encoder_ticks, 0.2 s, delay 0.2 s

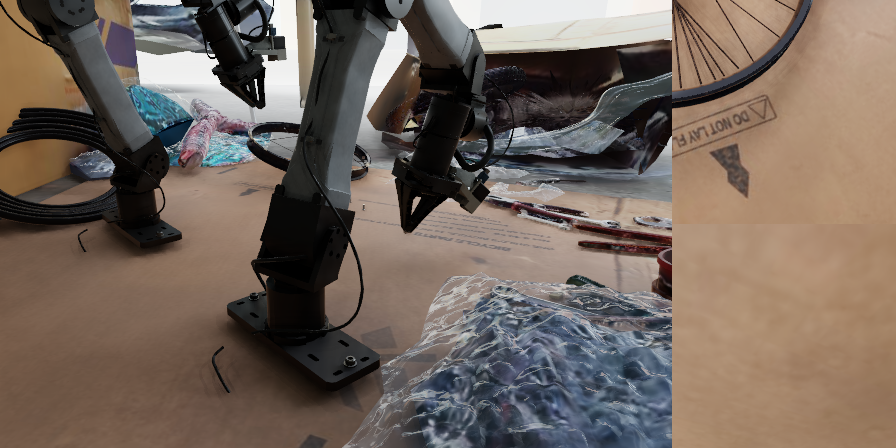R joints 13 111 77 -68 -11 31, 287 -132 51, -25 15 -96, -34 -94 -6, 4. L joints 13 67 64 -59 6 12, 276 275 201, 48 0 -88, -1 -100 0, 25. Camera -290 -638 321, 61 72 -34, 76 -65 0
2193,3311,2926,1270,1921,2402,4,2198,2814,2776,1379,2120,2184,25

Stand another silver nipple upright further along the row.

2303,3211,2859,1387,2038,2400,2,2198,2814,2776,1379,2120,2184,26
